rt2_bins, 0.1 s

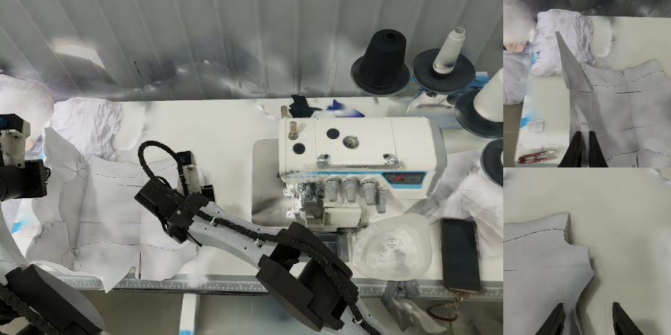R 393 207 53, 70 5 -71, 11 -99 4, 46. L 348 475 229, 61 3 -79, 5 -100 1, 9. Camera -7 -1 866, 50 9 -86, 4 -100 -8

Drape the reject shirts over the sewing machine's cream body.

0 128 128 126 128 128 128 129 128 128 128 128 128 128 255
